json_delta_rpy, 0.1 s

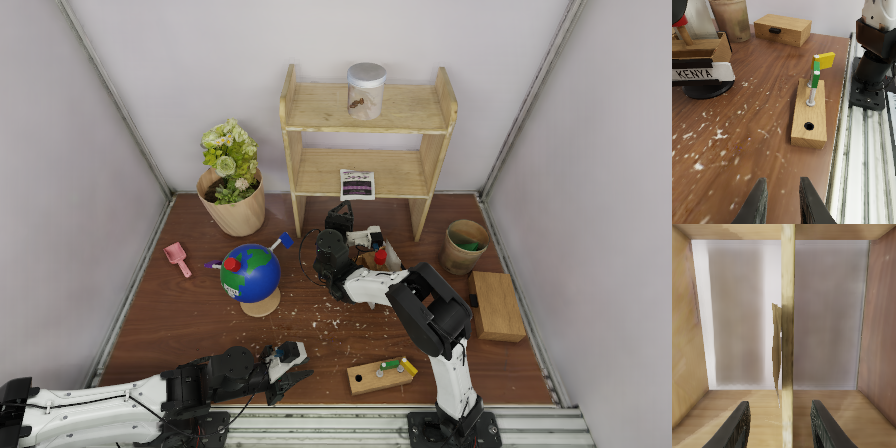R 476 -69 215, 96 -29 0, 1 1 -100, 42. L 101 26 120, 31 -85 -43, -94 -34 -1, 25. Camera -125 -42 883, 64 0 -77, 0 -100 0

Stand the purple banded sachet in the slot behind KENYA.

{"right": {"position": {"x": 0.3, "y": -1.7, "z": 0.9}, "rotation": {"roll": 0.4, "pitch": -0.3, "yaw": -0.3}, "grip": 0.46}}
